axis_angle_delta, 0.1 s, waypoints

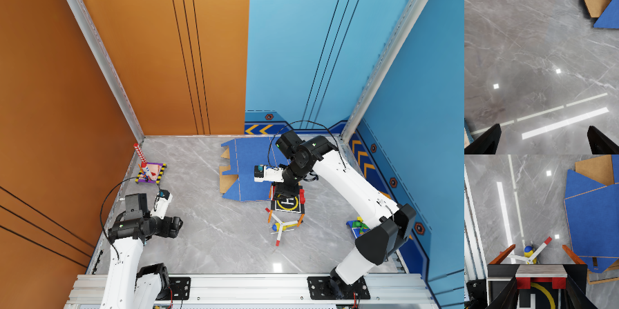R 255 -97 220, 2 33 -95, 99 -13 -3, 48. L 195 288 115, 48 -25 -84, -27 -95 13, 89. Camera -135 49 875, 65 1 -76, 0 -100 -1

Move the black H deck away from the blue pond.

right position: 0.0 5.9 -0.7; rotation: 0.16 -0.89 -0.43 2.3; gripper: 4.2
left position: -1.1 5.6 -0.8; rotation: 0.17 0.81 0.57 6.1; gripper: 9.0
